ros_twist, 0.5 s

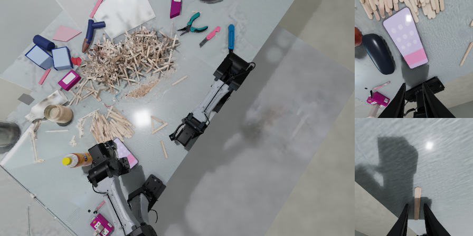R 5 -80 13, 0 0 -100, 89 -45 0, 31. L 155 248 110, -2 0 -100, -60 -80 1, 34. Camera 4 45 1093, 8 -12 -99, -81 -58 0

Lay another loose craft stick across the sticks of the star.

right_twist: {linear: {x: 0.000, y: 0.004, z: 0.003}, angular: {x: 0.00, y: 0.01, z: 0.00}}
right_gripper: {position: 0.015}
left_twist: {linear: {x: 0.000, y: 0.000, z: 0.000}, angular: {x: 0.00, y: 0.00, z: 0.00}}
left_gripper: {position: 0.034}
